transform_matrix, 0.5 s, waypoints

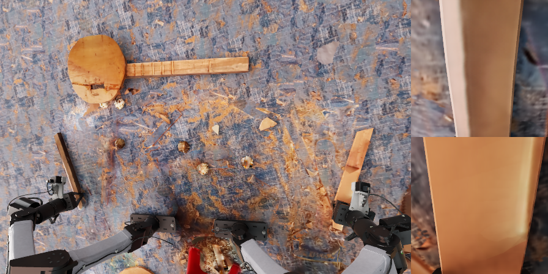R 119 -531 14, 1 0 -100, -22 -98 -1, 50. L 101 526 17, 0 0 -100, 27 -96 -1, 29. Camera 452 -206 803, -11 19 -98, -2 -98 -19
right matrix: 0.975 -0.220 0.006 0.119 -0.220 -0.975 0.005 -0.531 0.004 -0.006 -1.000 0.014; gripper: 0.050
left matrix: 0.963 0.268 -0.003 0.101 0.268 -0.963 0.005 0.526 -0.002 -0.005 -1.000 0.017; gripper: 0.029

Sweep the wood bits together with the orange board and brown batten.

right matrix: 0.974 -0.225 0.025 0.135 -0.224 -0.973 -0.050 -0.511 0.036 0.043 -0.998 0.034; gripper: 0.048
left matrix: 0.993 0.115 -0.017 0.126 0.114 -0.993 -0.025 0.530 -0.020 0.023 -1.000 0.027; gripper: 0.026
